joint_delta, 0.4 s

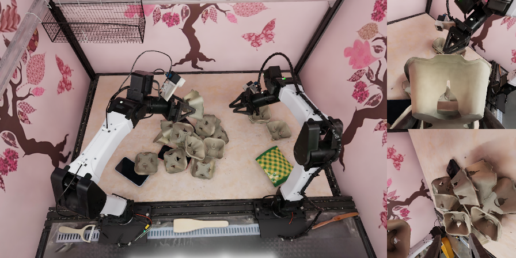R joints 4 106 88 -58 -53 26, 376 -145 189, 9 81 -58, -22 -55 -80, 30. L joints -21 83 78 -35 46 3, 311 49 296, 23 -86 -46, -80 -44 42, 61. Camera -126 47 917, 49 -2 -87, -4 -100 0

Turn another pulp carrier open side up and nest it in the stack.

R537429362765362716499 L508601359967638398496
